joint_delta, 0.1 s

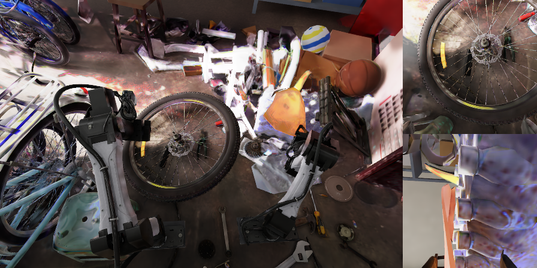R joints -35 139 47 84 -16 82, 442 -465 210, 94 -32 -13, -15 -5 -99, 50. L joints 13 76 96 -78 12 18, 292 249 508, 57 -8 -82, -14 -99 0, 89. Camera -113 42 1089, 54 -2 -84, -5 -100 -1

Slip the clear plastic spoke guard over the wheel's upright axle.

R501503503505504502501 L500500500500500500501
